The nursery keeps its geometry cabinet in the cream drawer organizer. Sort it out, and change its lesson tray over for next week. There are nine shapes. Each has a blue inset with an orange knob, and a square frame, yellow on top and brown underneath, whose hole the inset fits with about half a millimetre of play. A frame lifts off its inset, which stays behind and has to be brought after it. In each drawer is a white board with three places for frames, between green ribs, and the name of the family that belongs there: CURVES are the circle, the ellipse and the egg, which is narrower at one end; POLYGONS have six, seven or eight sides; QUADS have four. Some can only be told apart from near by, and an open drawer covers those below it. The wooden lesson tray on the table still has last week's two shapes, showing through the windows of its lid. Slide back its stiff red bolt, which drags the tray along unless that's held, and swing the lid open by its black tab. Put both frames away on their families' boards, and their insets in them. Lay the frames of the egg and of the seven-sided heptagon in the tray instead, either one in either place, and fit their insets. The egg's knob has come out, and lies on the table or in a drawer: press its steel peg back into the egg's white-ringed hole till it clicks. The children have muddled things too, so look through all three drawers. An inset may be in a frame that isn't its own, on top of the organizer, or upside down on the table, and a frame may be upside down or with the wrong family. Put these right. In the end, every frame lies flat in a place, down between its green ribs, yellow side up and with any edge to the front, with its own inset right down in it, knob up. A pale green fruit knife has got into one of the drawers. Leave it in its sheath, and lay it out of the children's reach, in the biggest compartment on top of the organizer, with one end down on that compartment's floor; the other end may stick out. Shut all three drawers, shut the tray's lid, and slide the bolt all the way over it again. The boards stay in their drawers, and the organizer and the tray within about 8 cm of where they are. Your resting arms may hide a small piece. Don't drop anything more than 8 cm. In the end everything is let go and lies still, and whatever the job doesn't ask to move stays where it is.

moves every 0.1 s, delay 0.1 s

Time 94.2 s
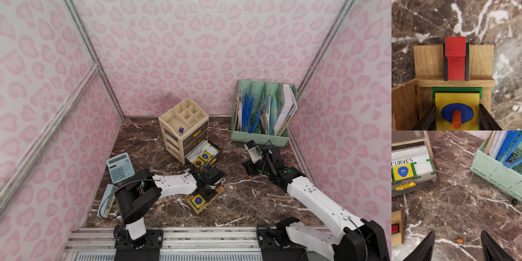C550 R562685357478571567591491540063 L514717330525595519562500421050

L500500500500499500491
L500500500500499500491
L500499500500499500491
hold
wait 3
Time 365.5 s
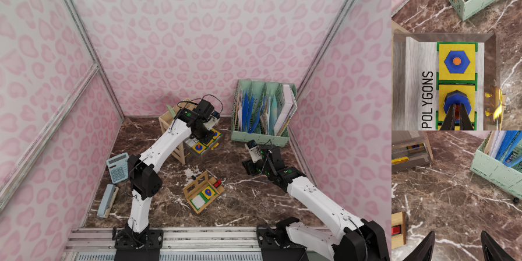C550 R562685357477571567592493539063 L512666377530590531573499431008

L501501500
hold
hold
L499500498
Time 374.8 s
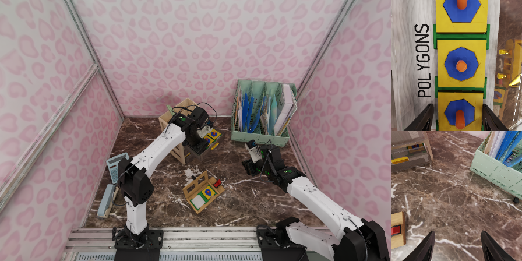C550 R562685357477571567592493539063 L502671367521595523572501431061

hold
L502499499500500499478
L503499498500501499478
L502499498500500500488
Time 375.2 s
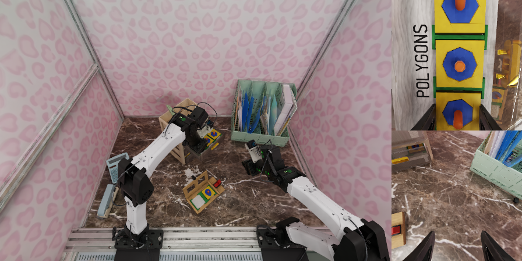C550 R562685357477571567592493539063 L502671367522595523572500431050

L501500499500500500491
L501500499500500500491
L501500499500500500491
L500498499
L500496499501500500490
L500492499502500499490
L500488499503500498490
L500483500504500497490
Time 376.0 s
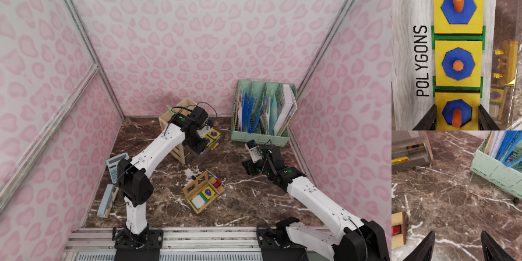C550 R562685357477571567592493539063 L502670367523595524572500431049

L501481500505500497490
L501475501504500498490
L502469501503500498490
L501467500
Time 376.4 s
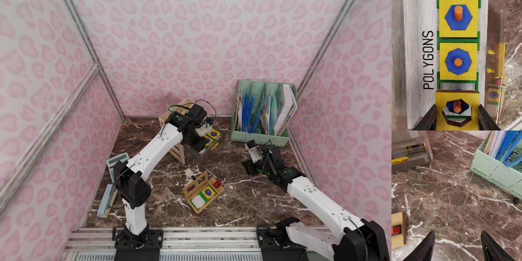C550 R562685357477571567592493539063 L502664367526593528572501431049

L500476498
L498490489495500504490
L497498483492500506490
L499503470492501506490
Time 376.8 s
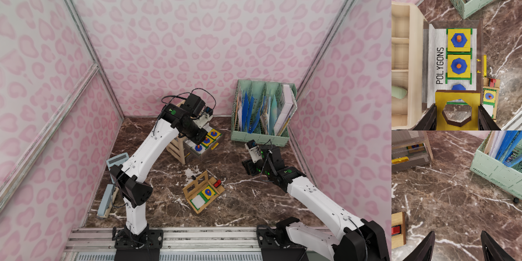C550 R562685357477571567592493539063 L503650366530590533572502431049

L501501462493502505490
L501501460494502505490
L503501458496502504490
L506504458497501502490
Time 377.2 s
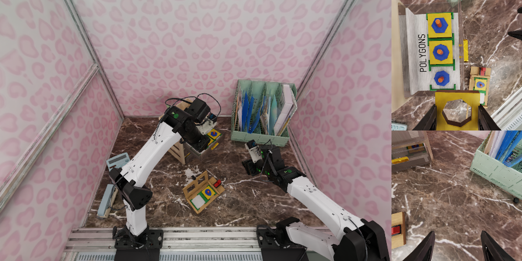C550 R562685357477571567592493539063 L505650355529592526569499427049

L510511459497501502490
L515518465498501502490
L519521471499501500490
L521523475500501500490
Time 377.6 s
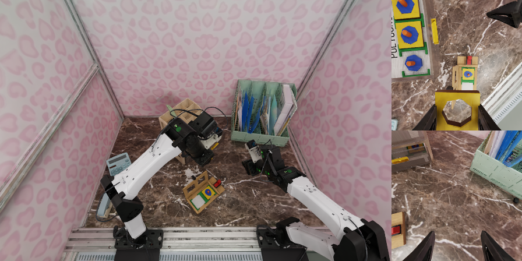C550 R562685357477571567592493539063 L508653339528594520564497423049

L520525478501501499490
L520527480502500498490
L518529481502500498490
L514518491502499498490
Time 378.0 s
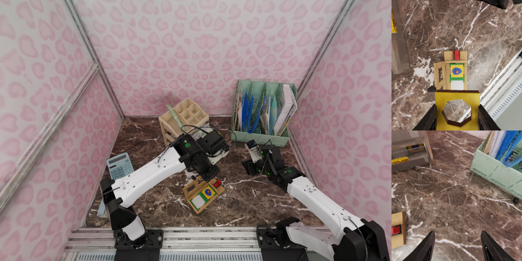C550 R562685357477571567592493539063 L513662329528595516560496420049

L512520493503499497490
L508526492503499497490
L505537487
L502538488
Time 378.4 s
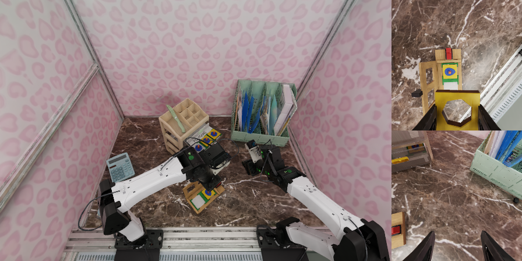C550 R562685357477571567592493539063 L515669324529594516559495420049

L498537495503498498490
L493537498504497498490
L489535502504497498490
L487535505505497499490
